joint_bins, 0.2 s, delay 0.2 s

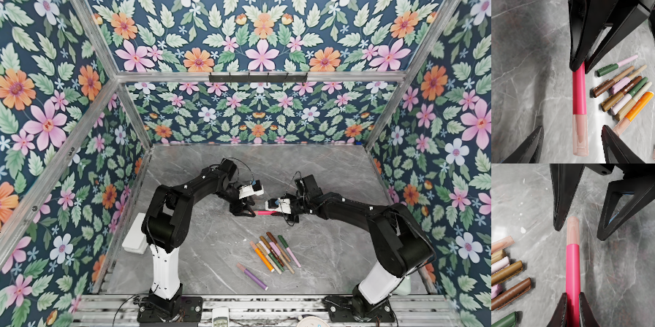R joints 26 99 53 -10 -35 -59, 314 -48 83, 16 71 -68, 97 1 24, 14. L joints -22 114 79 -43 47 56, 327 37 90, -16 -71 -68, -97 -1 23, 56. Camera -113 57 903, 64 1 -77, 0 -100 -1

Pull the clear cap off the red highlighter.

126 127 126 130 126 126 0 128 128 129 127 128 128 155
